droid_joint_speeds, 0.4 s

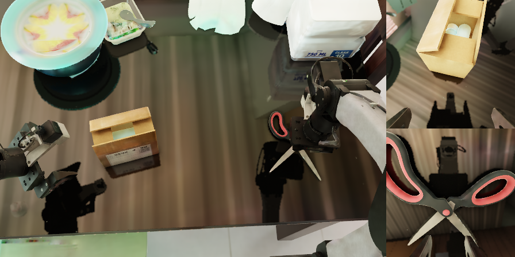R joints 0 95 61 -57 1 8, 277 -309 45, -2 -1 -100, -14 -99 1, 39. L joints 7 73 41 -38 42 62, 258 233 100, 32 -63 -70, -89 -46 1, 92. Camera -4 -4 858, 38 -5 -92, -6 -100 4

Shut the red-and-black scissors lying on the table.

[0.03, -0.04, -0.11, 0.10, -0.01, 0.20, 0.04, 0.00, 0.00, 0.00, 0.00, 0.00, 0.00, 0.00]
